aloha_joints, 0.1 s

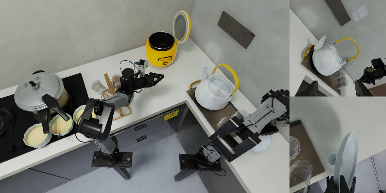R joints -55 80 74 -77 18 26, 103 -466 179, -18 -27 -95, -97 -11 22, 9. L joints -16 91 46 41 50 -54, 369 -12 242, 39 -92 -4, -49 -24 84, 56. Camera -177 40 900, 54 3 -84, 4 -100 -1
[-0.284, 1.589, 0.810, 0.720, 0.878, -0.946, 0.61, -0.951, 1.390, 1.285, -1.345, 0.310, 0.450, 0.10]

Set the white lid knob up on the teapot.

[-0.314, 1.719, 0.936, 0.697, 1.025, -0.884, 0.61, -0.849, 1.140, 1.273, -1.412, 0.081, 0.567, 0.00]
